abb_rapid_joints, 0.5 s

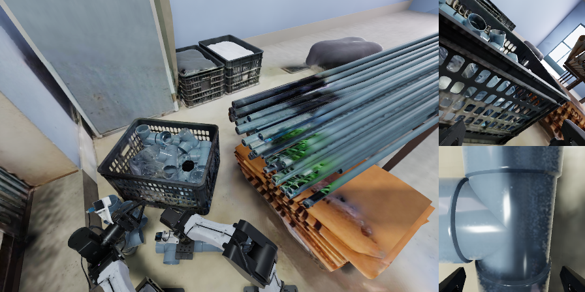R joints 58 107 73 -47 -5 -30, 182 116 48, 1 18 -98, 100 -2 1, 94. L joints 50 53 24 22 78 -34, 263 269 251, 88 -47 -3, -34 -67 66, 94. Camera -49 -46 888, 68 1 -73, -2 -100 -3
T_ROB_R: MoveAbsJ [58.4,107.2,73.1,-46.9,-4.9,-30.3], vmax, fine, tool0;
T_ROB_R: g_MoveTo 93.9;
T_ROB_L: MoveAbsJ [50.2,53.0,23.7,22.2,77.9,-34.4], vmax, fine, tool0;
T_ROB_L: g_MoveTo 93.6;

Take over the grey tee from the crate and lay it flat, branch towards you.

T_ROB_R: MoveAbsJ [57.5,101.0,81.7,-61.2,-4.8,-31.1], vmax, fine, tool0;
T_ROB_R: g_MoveTo 94.4;
T_ROB_L: g_MoveTo 94.2;
